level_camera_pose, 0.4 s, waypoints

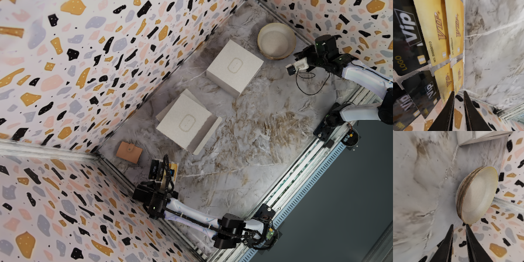R 473 1070 528, -35 79 50, -46 -61 64, 22. L -126 1075 -109, 0 100 -1, 98 0 -19, 16. Camera 1164, 0 99 16, 100 0 0
R618768382465579550454439564022 L468769223500600499598500481016

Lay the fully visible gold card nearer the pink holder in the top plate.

R616770385463578550453438563022 L468768223500600499598500481016
